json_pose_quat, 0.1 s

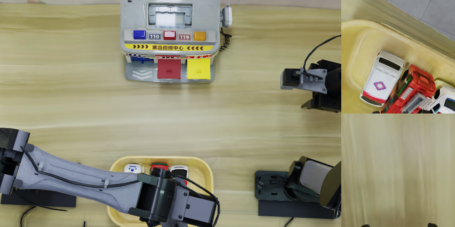R 197 -304 129, 2 36 -93, 100 -4 0, 52. L -55 -5 111, 1 -9 -100, -48 87 -8, 39. Camera -87 -10 1053, 24 1 -97, 4 -100 0
{"right": {"position": [0.197, -0.304, 0.129], "rotation": [0.127, -0.707, -0.682, -0.135], "gripper": 0.052}, "left": {"position": [-0.055, -0.005, 0.111], "rotation": [0.007, 0.248, -0.968, 0.043], "gripper": 0.039}}

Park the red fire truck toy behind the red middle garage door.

{"right": {"position": [0.178, -0.314, 0.137], "rotation": [0.136, -0.692, -0.697, -0.132], "gripper": 0.055}, "left": {"position": [-0.048, 0.012, 0.119], "rotation": [0.018, 0.174, -0.984, 0.023]}}
